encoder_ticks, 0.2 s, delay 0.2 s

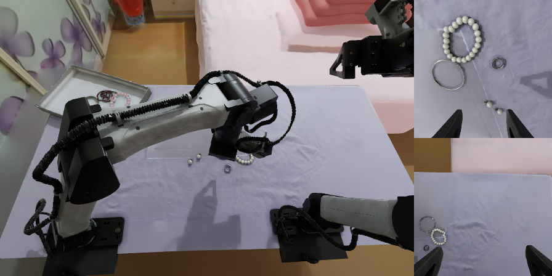R joints -12 77 99 -83 -5 -11, 281 -356 309, 50 -2 -87, 0 -100 2, 94. L joints -64 125 113 -75 -2 43, 193 -79 100, 5 -4 -100, -95 30 -6, 49. Camera -32 -6 617, 45 -5 -89, -5 -100 3
1907,2925,3176,1107,1988,1922,94,1315,3466,3333,1192,2029,2543,49

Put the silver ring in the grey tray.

1907,2925,3176,1107,1988,1922,94,1274,3548,3355,1201,2048,2473,48
